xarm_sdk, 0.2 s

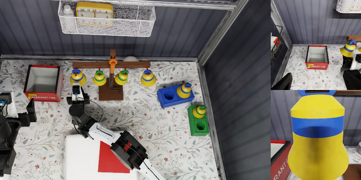R 528 114 133, 100 3 -2, 3 -100 1, 10. L 357 305 337, 93 0 -35, 0 -100 0, 92. Camera 2 -2 1205, 42 -13 -90, -6 -99 12
right.set_servo_cartesian([527.6, 114.5, 133.2, 161.9, -88.9, 19.7])
right.set_gripper_position(93)
left.set_servo_cartesian([356.8, 304.9, 336.9, 179.7, -69.2, 0.1])
left.set_gripper_position(849)

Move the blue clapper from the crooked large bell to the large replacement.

right.set_servo_cartesian([530.4, 115.4, 131.2, 172.8, -89.2, 8.7])
right.set_gripper_position(0)
left.set_servo_cartesian([356.7, 304.8, 336.8, 179.7, -69.2, 0.0])
left.set_gripper_position(850)
